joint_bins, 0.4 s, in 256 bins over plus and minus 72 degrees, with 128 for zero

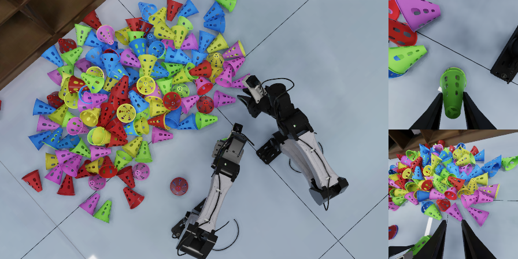R joints -13 39 43 -45 -21 -3, 238 -216 197, 75 21 -63, 9 -97 -22, 30. L joints -67 84 59 -47 0 -5, 129 -60 94, 14 -28 -95, -88 -47 1, 37. Camera 206 40 1499, 4 -3 -100, -67 -74 0

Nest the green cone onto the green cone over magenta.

128 128 128 128 128 128 84 128 129 122 132 128 128 73
